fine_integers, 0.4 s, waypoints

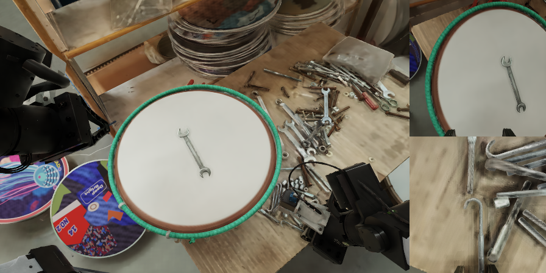R 175 -165 16, 13 37 -92, 92 -38 -2, 18. L 203 208 307, 55 -17 -82, 24 -90 35, 37. Camera -8 -26 655, 53 15 -84, 15 -98 -8
17492,-16495,1626,-23822,-15807,-4704,1836,20270,20785,30684,27088,4866,7740,3669

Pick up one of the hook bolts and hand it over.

17599,-16857,1308,-24036,-15865,-4726,1758,20275,20793,30678,27091,4872,7735,3637
